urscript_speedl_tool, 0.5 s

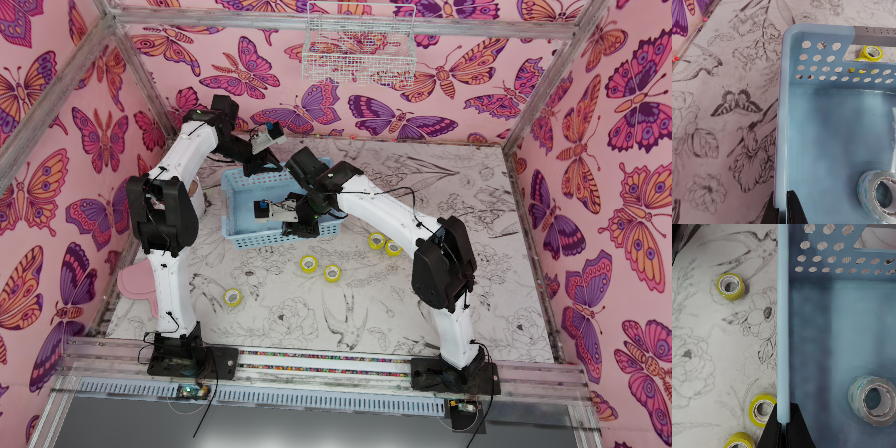R -111 727 418, -56 83 -3, -17 -8 98, 6. L -148 728 615, 73 68 11, 21 -6 -98, 6. Camera 893, 1 86 52, 100 -1 0

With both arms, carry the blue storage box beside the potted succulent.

speedl(in_tool([-0.071, 0.033, 0.106, 0.00, 0.00, -0.01]), a=5) # right
rq_move(255) # right
speedl(in_tool([-0.095, -0.047, 0.081, 0.01, -0.01, -0.03]), a=5) # left
rq_move(255) # left
